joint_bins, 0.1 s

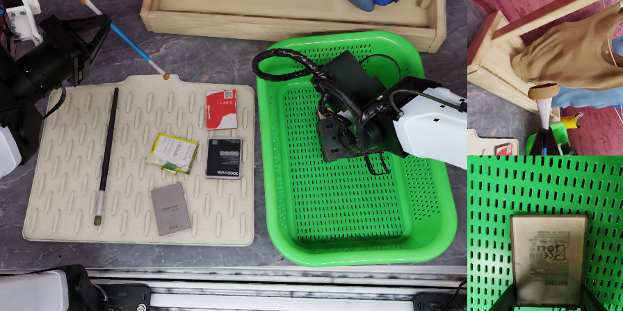R joints 37 99 56 -33 5 25, 284 -114 20, 26 5 -96, 21 -98 0, 60. L joints 12 82 38 28 46 -57, 404 265 197, 80 -57 -19, -7 -40 91, 5. Camera 7 11 705, 34 9 -94, 3 -100 -8

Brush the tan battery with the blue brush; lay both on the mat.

128 125 132 122 128 128 131 128 128 128 128 128 128 0
